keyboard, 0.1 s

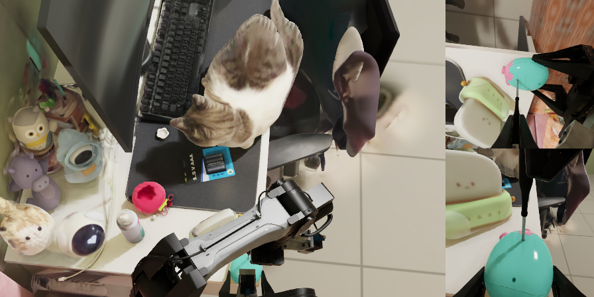R 50 1205 277, 1 32 95, 100 0 -1, 69. L 63 1108 311, -25 97 1, 0 1 -100, 8. Camera 1219, 0 90 44, 100 0 0

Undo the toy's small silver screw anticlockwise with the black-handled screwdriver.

R> x6 L> w1 q8 x8
